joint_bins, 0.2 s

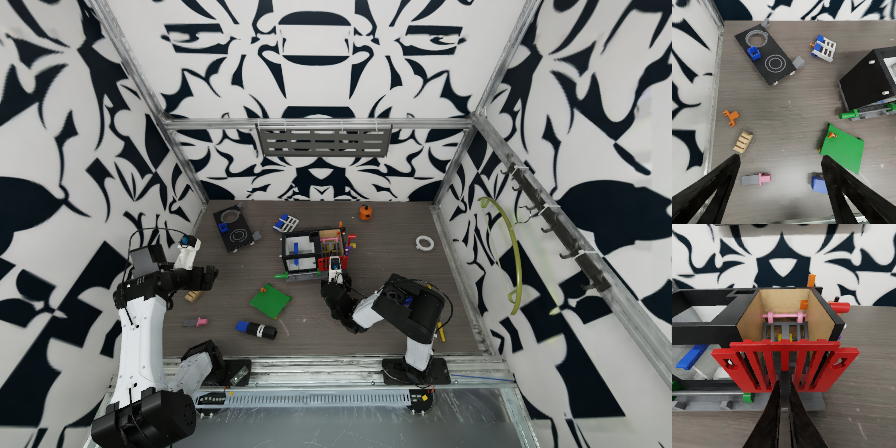R joints 56 103 30 51 47 18, 315 -51 94, 96 11 -26, 11 -99 -1, 8. L joints 24 53 54 -56 17 24, 239 353 210, 62 -5 -78, -10 -100 -1, 89. Camera -129 -46 891, 63 -2 -77, -1 -100 1

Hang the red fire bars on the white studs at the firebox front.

128 128 128 127 128 128 0 128 128 128 128 128 128 252
